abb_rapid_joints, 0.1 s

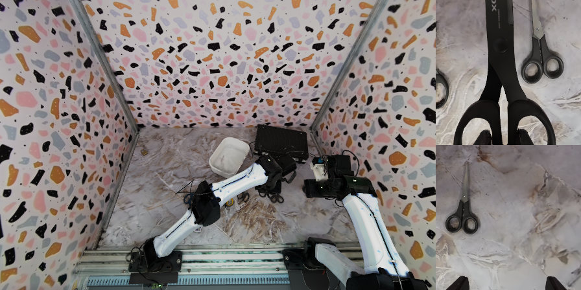R joints -7 57 57 -66 -3 -7, 217 -326 186, 42 -1 -91, -1 -100 0, 60. L joints -63 144 146 -80 -3 -49, 248 -162 119, 15 -18 -97, -25 -96 14, 19. Camera -134 66 880, 65 -1 -76, -1 -100 0
T_ROB_R: MoveAbsJ [-6.9,57.0,56.7,-65.6,-2.9,-6.8], vmax, fine, tool0;
T_ROB_R: g_MoveTo 60.2;
T_ROB_L: MoveAbsJ [-63.1,144.0,146.2,-79.5,-2.9,-48.7], vmax, fine, tool0;
T_ROB_L: g_MoveTo 19.1;

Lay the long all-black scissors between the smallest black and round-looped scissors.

T_ROB_R: g_MoveTo 60.4;
T_ROB_L: MoveAbsJ [-62.7,151.4,144.2,-79.0,-3.5,-52.4], vmax, fine, tool0;
T_ROB_L: g_MoveTo 0.0;
